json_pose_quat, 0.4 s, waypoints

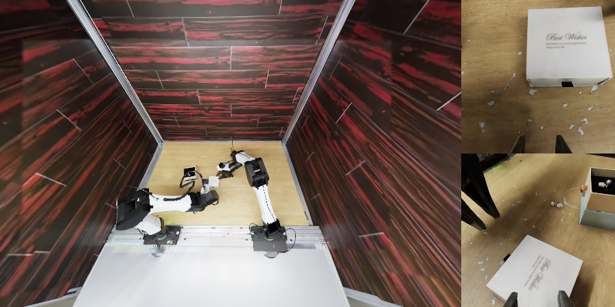R 340 -4 72, -40 83 -39, 90 44 -1, 33. L 225 69 54, 67 -1 -74, -8 -99 -7, 25. Camera -110 -93 893, 63 1 -78, 0 -100 -1
{"right": {"position": [0.340, -0.004, 0.072], "rotation": [0.469, -0.446, -0.705, -0.289], "gripper": 0.033}, "left": {"position": [0.225, 0.069, 0.054], "rotation": [0.016, -0.931, 0.051, -0.361], "gripper": 0.025}}

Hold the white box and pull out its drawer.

{"right": {"gripper": 0.032}, "left": {"position": [0.233, 0.046, 0.066], "rotation": [-0.013, -0.907, 0.037, -0.419], "gripper": 0.026}}
